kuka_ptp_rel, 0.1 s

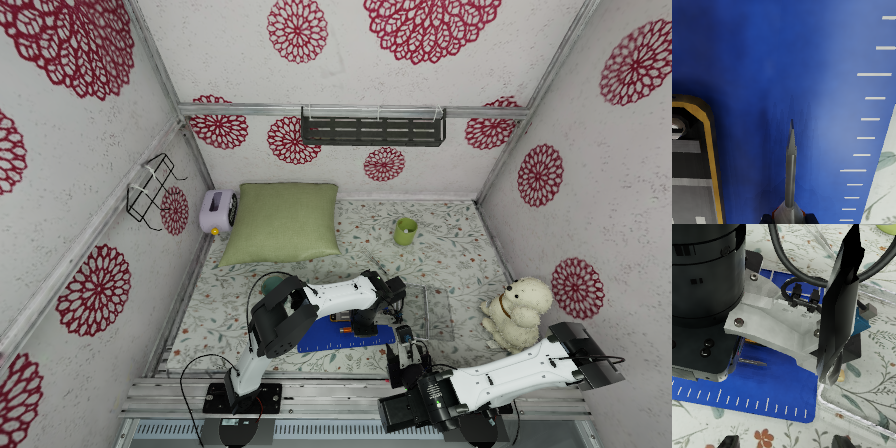R joints 102 72 42 -60 57 85, 98 -97 129, 83 17 -54, 25 -97 8, 42. L joints -61 118 87 -64 -1 24, 179 -11 33, -1 9 -100, -100 -9 0, 13. Camera -132 71 868, 66 -1 -75, 0 -100 2

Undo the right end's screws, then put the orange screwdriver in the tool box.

R: GRIP(42.4)
L: PTP_REL {A1 0.65, A2 0.68, A3 1.99, A4 -1.86, A5 1.42, A6 -1.99}
L: GRIP(0.0)
